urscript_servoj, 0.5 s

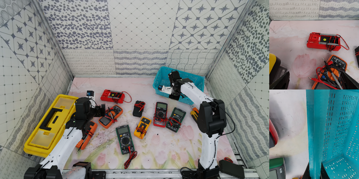R joints 14 121 101 -49 15 -57, 491 -233 90, 39 -17 -91, 84 -35 42, 10. L joints -5 64 40 -9 1 -1, 357 278 168, 82 -9 -56, -7 -100 5, 93. Camera -104 56 889, 63 -1 -78, -1 -100 1
servoj([0.2436, 2.1093, 1.7627, -0.8473, 0.2629, -0.9966]) # right
rq_move(227) # right
servoj([-0.0871, 1.1227, 0.7023, -0.1546, 0.0101, -0.0227]) # left
rq_move(0) # left

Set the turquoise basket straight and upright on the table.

servoj([0.2024, 2.0737, 1.7062, -0.8326, 0.2103, -1.1187]) # right
rq_move(248) # right
